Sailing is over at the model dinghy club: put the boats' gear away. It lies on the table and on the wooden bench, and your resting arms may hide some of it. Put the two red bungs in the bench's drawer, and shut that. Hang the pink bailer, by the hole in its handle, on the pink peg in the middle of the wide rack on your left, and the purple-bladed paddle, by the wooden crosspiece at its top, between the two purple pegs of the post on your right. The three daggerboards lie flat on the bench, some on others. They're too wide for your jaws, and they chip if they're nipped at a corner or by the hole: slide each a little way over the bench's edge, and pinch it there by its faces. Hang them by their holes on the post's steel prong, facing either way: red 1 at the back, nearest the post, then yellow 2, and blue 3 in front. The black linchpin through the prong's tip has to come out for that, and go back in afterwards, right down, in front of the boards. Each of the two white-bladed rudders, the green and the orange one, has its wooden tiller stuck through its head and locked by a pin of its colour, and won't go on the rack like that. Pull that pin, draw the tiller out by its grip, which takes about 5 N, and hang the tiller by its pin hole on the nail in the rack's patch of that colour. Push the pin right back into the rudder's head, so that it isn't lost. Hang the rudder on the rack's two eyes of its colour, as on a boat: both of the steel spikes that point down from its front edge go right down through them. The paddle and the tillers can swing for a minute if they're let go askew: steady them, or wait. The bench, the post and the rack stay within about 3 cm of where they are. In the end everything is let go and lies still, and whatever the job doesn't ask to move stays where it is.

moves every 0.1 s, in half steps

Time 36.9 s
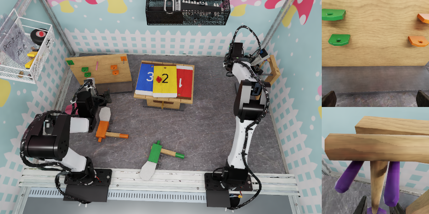C561 R625697415591536520521500402029 L422708392499536593600493504096

R486492499 L521502483494502496500
R472486495 L544506464488504495500
R462480492 L558506447484502493500
R458476492 L552512450484500493500
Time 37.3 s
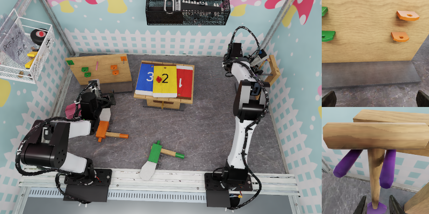C561 R622697414591538519521499402029 L430706387504538592600491499096

R456470492 L548520446480498493500
R461468490 L545530442476496495500
R465466488 L553530434476496495500
R472466491502504496500 L555526431478496497500
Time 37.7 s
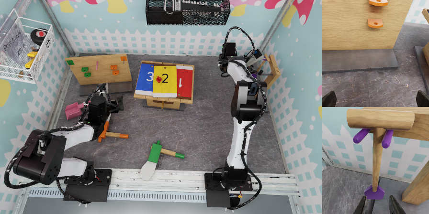C561 R616697413590539520522499403029 L442707379509545589599487496096

R478466493502504494500 L549530432478494499500
R484466493504504494500 L545530434478492503500
R490472492502504494500 L545530436480492505500
R492474494502502494500 L545524438484490507500
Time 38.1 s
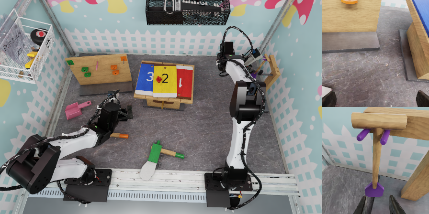C561 R614695413590539520522498402029 L454711369513553584599487493096

R494474496502502494500 L544514444488490507500
R494474498504502494500 L550502460494490506484
R494476498504502494500 L557494473496490506484
R494476498504502494500 L555496483498490508491
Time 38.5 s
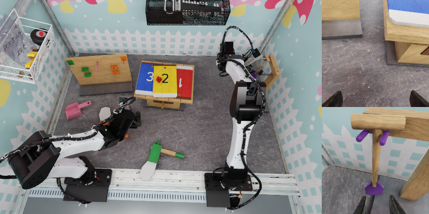C561 R614695413590539520522499402029 L466711361514556581599489491081

R494476498504502494500 L556498493498490510475
R494476498504502494500 L558496501498492510475
R494476498502502494500 L562492507498492510486
R494480498 L568490509500494510480
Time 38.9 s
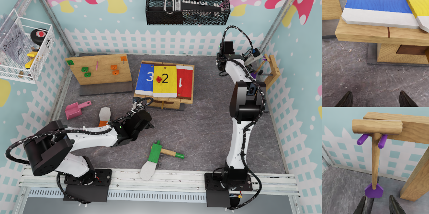C561 R614694413591537519522499402029 L479710361513557581599492490052

R496486500 L568492509501496512480
R500488500 L564494509501498514489
R500488500 L536498506501496512500
R500488502 L528498507501496512494
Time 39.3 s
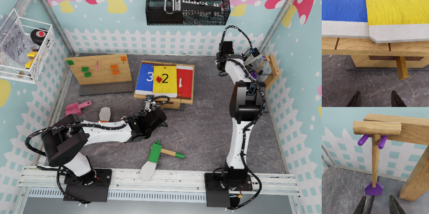C561 R614693412591537519521498402029 L491709362514558581599494488036

R500490502 L524500505501496512494
R500490502 L530500505501496512500
R500490500 L528500503500498510500
R500492500 L518502503500496510500
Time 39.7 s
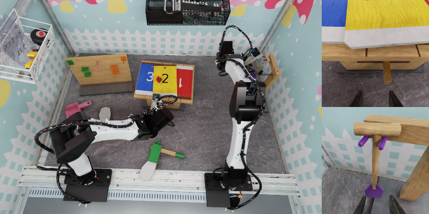C561 R614693413591537519521498402029 L497708363513558580599496487032

R500492500 L510502504500496510500
R500492500 L508502504500496510500
R500492500 L508502502500496510500
R500492500 L510502502502496510500
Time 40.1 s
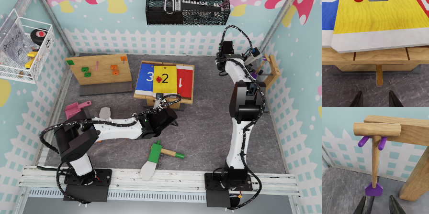C561 R614693412591537519521498402029 L500708364513558580599497486032

R500492500 L510502502502496510500
R500492502 L506502502502496508500
R498494502 L500502502500496508500
L494502502500496508500
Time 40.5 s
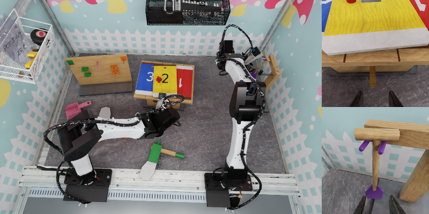C561 R614692413591536519521499402029 L502708364513558580599498486032

L494502500500496508500
L492504500502496506500
L494504500502496506500
L494504500502496506500
L494504500502496506500
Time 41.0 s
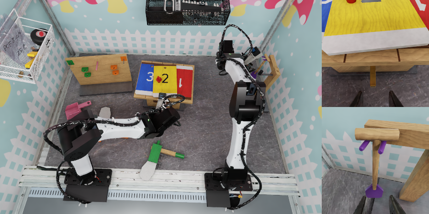C561 R614692413591536519521499402029 L502708364512559580599498486032

L494504502502496506500
L494504502502496506500
L494504500500496506500
L496502500500496504500
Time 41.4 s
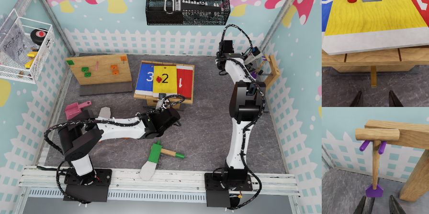C561 R613692413591536519521499402029 L502708364512558580599499486032

L496502500
hold
hold
hold
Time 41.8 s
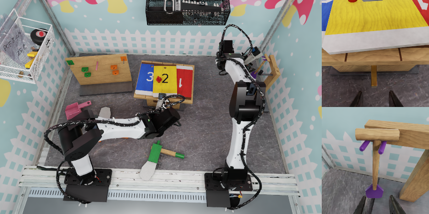C561 R613692413591536519521499402029 L502708364511558580599499487032

hold
hold
hold
hold
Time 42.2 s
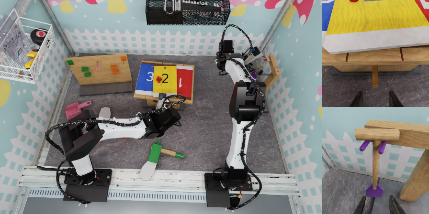C561 R613692413591536519521499402029 L501708364510558581599501488032

hold
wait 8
L500500504
L502502510
L503508518
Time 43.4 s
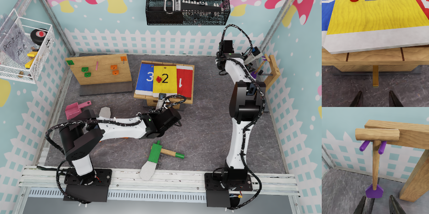C561 R613692413591536519521499402029 L501709364509559581599501488032

L503512526
L503510522
L501506526
L505504526
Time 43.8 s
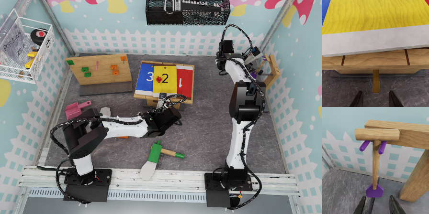C561 R613692413591536519521499402029 L501711366508558581599502489032

L507506526
L507506522
L505506522
L507506522
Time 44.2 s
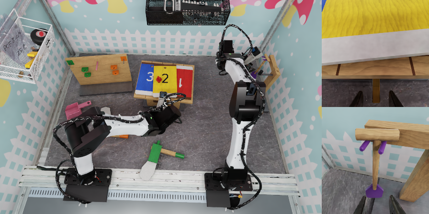C561 R613692413591536519521499402029 L502712369508558581599502489032

L507504520
L507504516
L505502514
L505500512
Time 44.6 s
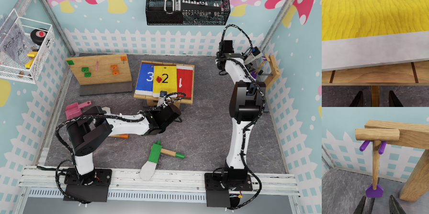C561 R613692413591536519521499402029 L502713370508558581599502488032

L503500512
L504498510
L504500510
L502500508
L502500508
L502500508
L500500508
L502500508
L500500508
L502500508
L502500508
L502500508
L500500508
L500500508
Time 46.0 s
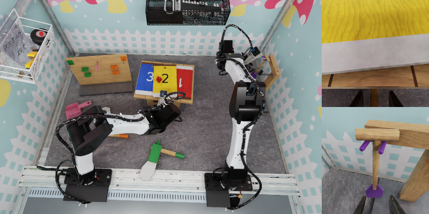C561 R613692413591536519521499402029 L502713370509558581599502488032

L500500506
L502500504
L502500504
L500500504
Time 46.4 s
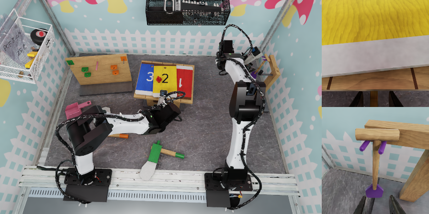C561 R613692413591536519521499402029 L503713371509558581599501488032

hold
hold
hold
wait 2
L500502500502500500494
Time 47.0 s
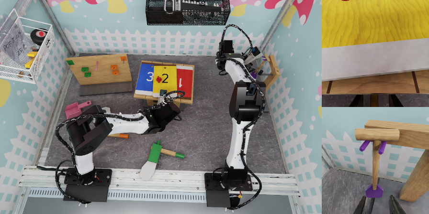C561 R613692413591536519521499402029 L503713371510558581599501488030

L500502500502500500494
L500502498500500500488
L498504498500500502488
L496506498500500502488
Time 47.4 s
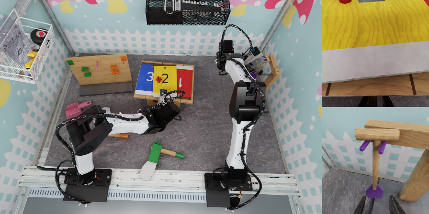C561 R613692413591536519521499402029 L503712371510558581599500487015

L496504498500500502491
L498504496500500502492
L502504494500502500494
L502504494500502500495
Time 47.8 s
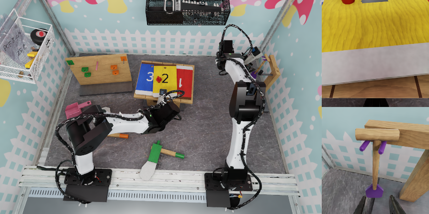C561 R613692413591536519521499402029 L502712372509558581599501488008

L502504494500502500495
L502504494500502500495
L501504488500502500504
L501504482
L497504468
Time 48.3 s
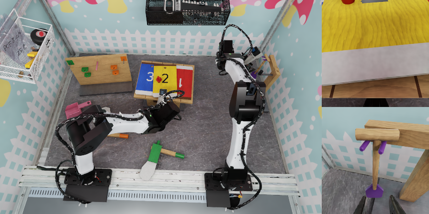C561 R613692413591536519521499402029 L502712372509557581599501488008

L494504454
L491504438
L489504430
L489504426496500502500
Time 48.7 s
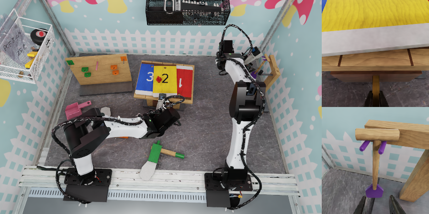C561 R613692413591536519521499402029 L501712366509556582599501488008

L489504426
L489504428
L489504430
L491504440
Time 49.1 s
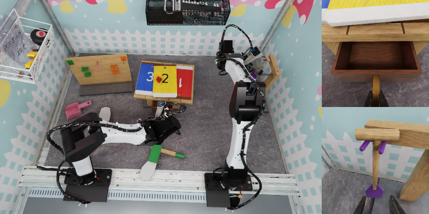C561 R613692413591536519521499402029 L500712358509556582599501488008

L492504448
L494504460
L494504466
L495502472
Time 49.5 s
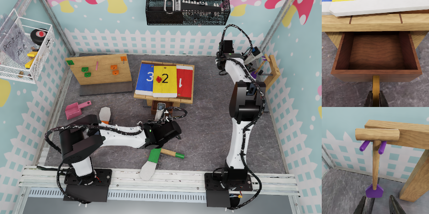C561 R613692413591536519521499402029 L500712354508556582599502489008

L495502476
L497502478
L497504478
L497504478494502500518
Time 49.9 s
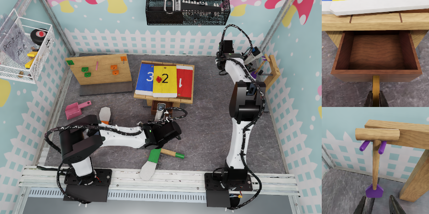C561 R613692413591536519521499402029 L500712354508557582599501489010

L497502478494502500518
L495502480496502500513
L491500486
L491498488
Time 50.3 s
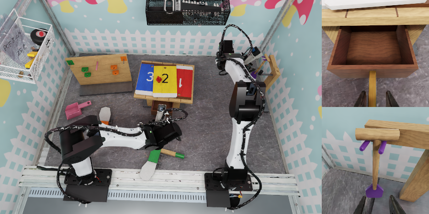C561 R613692413591536519521499402029 L501713353510558581599501488025

L491498488
L489494484
L489492480
L487484471
L484476463
L482468459
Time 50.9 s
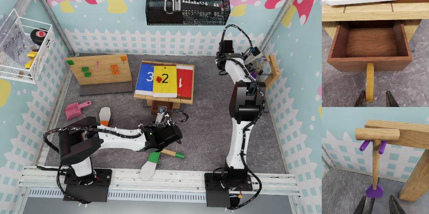C561 R613692413591536519521499402029 L501712349511559580599500486025

L480466461
L479470471502494502500
L481472479502494502500
L483474489504494502500
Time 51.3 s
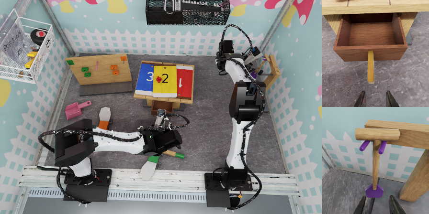C561 R613692413591536519521499402029 L500711345511560579599501486025

L488474495504494500500
L490472498506494500500
L492472498506496498500
L492474498506496498500
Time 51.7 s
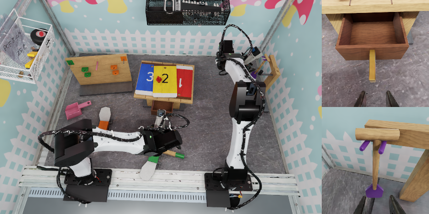C561 R613692413591536519521499402029 L500711344510561579599501486025

L490474498506496500500
L492474498506496500500
L492474498506496500500
L492474498506496498500
L492474498506496498500
L492474498506496498500
L492474498506496498500
L492474498506496498500
L492474498506496498500
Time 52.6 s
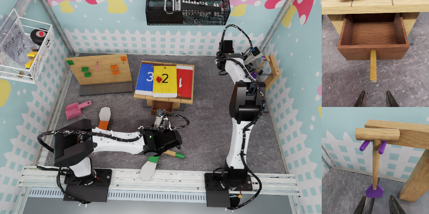C561 R613692413591536519521499402029 L499710344510560579599501487025

L494478498506498500500
L496486500
L496494500
hold
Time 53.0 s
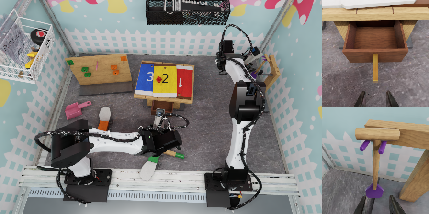C561 R613692413591536519521499402029 L499708344509559580599501488025

hold
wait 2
L494488508498500502500
L487478517494500504500
L474452537486502507500
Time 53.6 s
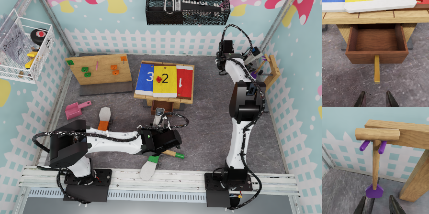C561 R613692413591536519521499402029 L498705345509559580599501488025

L460432556476506511500
L453424572471510513500
L455428574465516518500
L473462569465522518514
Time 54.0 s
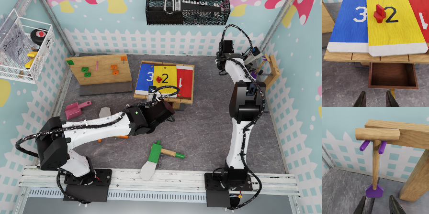C561 R613692413591536519521499402029 L491688360507565576600500491028

L491490564465526518514
L505512556469526515508
L521528561469526513513
L529534567472526511513
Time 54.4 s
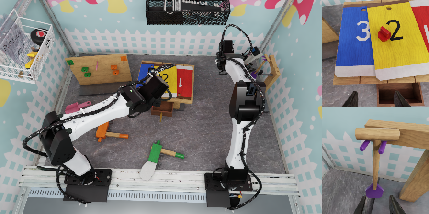C561 R613692413591536519521499402029 L490683372508573568599504484047

L531532571474524507507
L526530551478520505500
L526528543482518503500
L524526537484516501500
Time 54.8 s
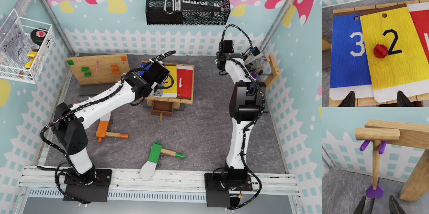C561 R613692413591536519521499402029 L493683381511578562597504478051

L524526539484516499500
L520528537486512499500
L517530529486512501500
L517530523488510501500
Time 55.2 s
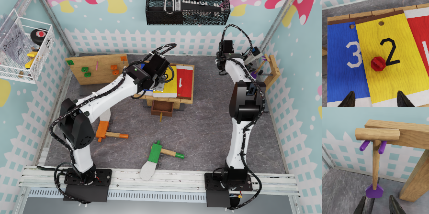C561 R613692413591536519521499402029 L494683386513579560597503475051

L515530517488510501500
L513530517490508498500
L511528520490508498500
L513528523490508498500
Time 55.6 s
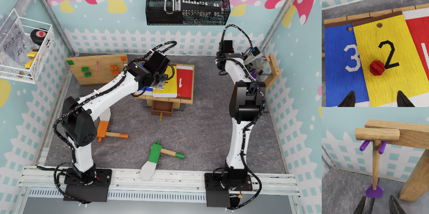C561 R613692413591536519521499402029 L495683388514580558596503473051

L513526525490508498500
L513528517492506498500
L511530512492506500500
L508530508492506500500
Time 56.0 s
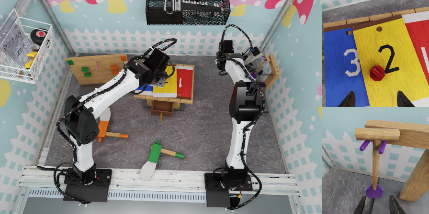C561 R613692413591536519521499402029 L495683390515581557596502472051

L508530508492506500500
L510530508492504498500
L510528508492504498500
L510528510494504498500
L510528510494504498500
L510530510494504498500
L510528510494504498500
L510528510494504498500
L510528510494504498500
L510530510494504498500
L510528510494504498500
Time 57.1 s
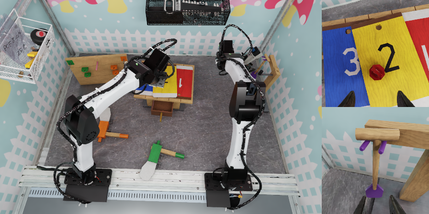C561 R613692413591536519521499402029 L496684390514581556596503472051

L510526510494504498500
L508520508
L508516508
L506514510
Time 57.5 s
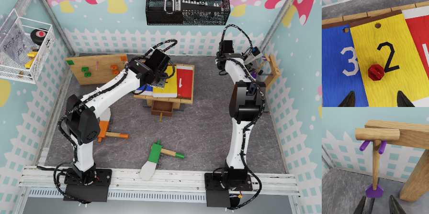C561 R613692413591536519521499402029 L496684390515582555596502471051

L506514510
L506514510
L506516508
L506516508
L506514508
L506510506
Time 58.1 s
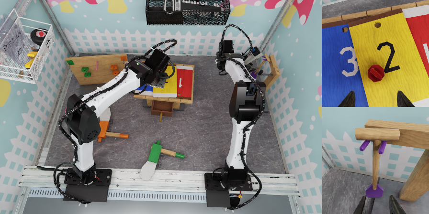C561 R613692413591536519521499402029 L496685390515582555596502471051

L506510506
L506508506
L506508506
L506508506
L506508506
L506508506
L506508506
L504504506
L502498506
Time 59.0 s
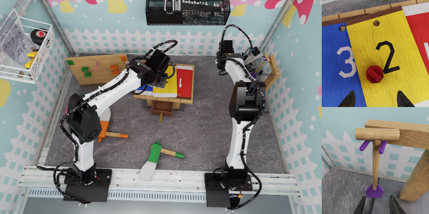C561 R613692413591536519521499402029 L496687390515583554595502470051

L502496504
L502496504
L502498504
L502498504
L502502508
L502506510
L505516518
L505524524
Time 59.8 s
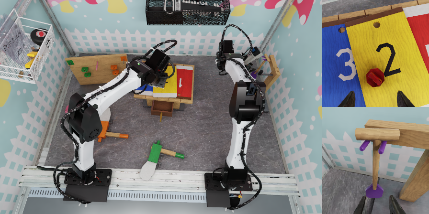C561 R613692413591536519521499402029 L497688392516583554595501470051

L505520520
L505518520
L507514516
L507514516
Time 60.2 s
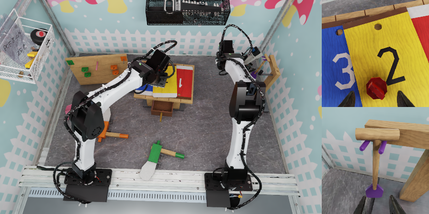C561 R613692413591536519521499402029 L497691394516583554595501470051

L505514514
L505514514
L505514514
L505514512
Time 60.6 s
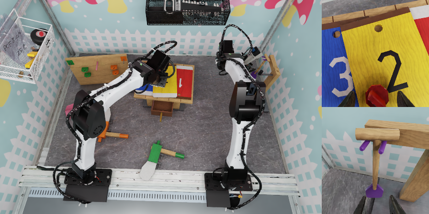C561 R613692413591536519521499402029 L497694396516583554595501470051

L504512510
L504508508
L502504506
L502504504
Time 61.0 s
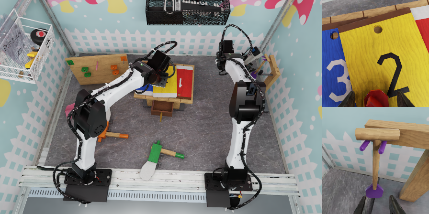C561 R613692413591536519521499402029 L498694397516583554595501470051

L502504502
L502504502
L502504502
L500504502
hold
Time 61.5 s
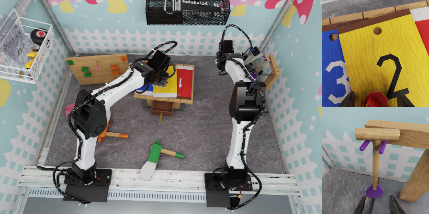C561 R613692413591536519521499402029 L498695397516582554595501470051

hold
hold
hold
L498504498
L498504498
L498504498
L498504498
L498504498
L500504498
L500504498
L500504498
L500504498
L498504498
L500504498
L500502498
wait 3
L500502498500498500460
L500502498500498500460
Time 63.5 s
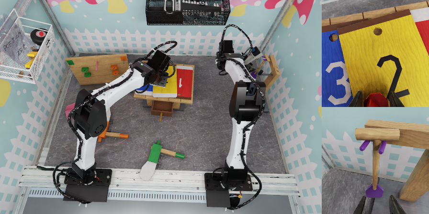C561 R613692413591536519521499402029 L498695398516582554595501470030

L498502498500500500466
L498502498500500500475
L498502498500500500475
L500502498500498500475
L498502496
L498502498
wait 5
